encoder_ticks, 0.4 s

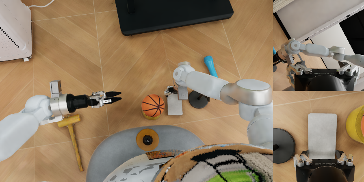R joints -22 70 -64 41 -63 35 -30, 442 -203 16, 0 0 -100, 11 99 0, 79. L joints 33 -26 43 -89 -92 18 63, 339 81 450, 4 -100 1, -50 -1 87, 100. Camera 75 57 1244, 33 -4 -94, -12 -99 0
1802,2840,1320,2516,1334,2443,1711,79,2426,1751,2539,1033,1001,2248,2767,100

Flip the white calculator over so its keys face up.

1838,2677,1346,2765,1347,2447,1717,38,2432,1733,2545,1056,1011,2236,2774,100
